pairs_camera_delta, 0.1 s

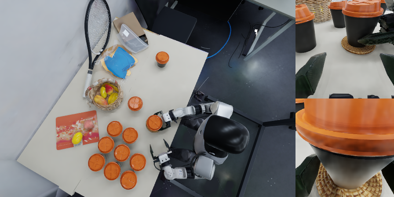R 43 160 909, -91 41 9, -38 -89 25, 81. L 59 265 860, -36 -84 40, 93 -35 10, 81. Camera 955, 0 -27 -96

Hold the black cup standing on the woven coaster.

R: position x=+27 y=-9 z=-2 rotation rx=-0.1 ry=+0.2 rz=-0.6 grip=+1 | L: position x=+1 y=-10 z=+4 rotation rx=-0.4 ry=+0.8 rz=+2.4 grip=+1
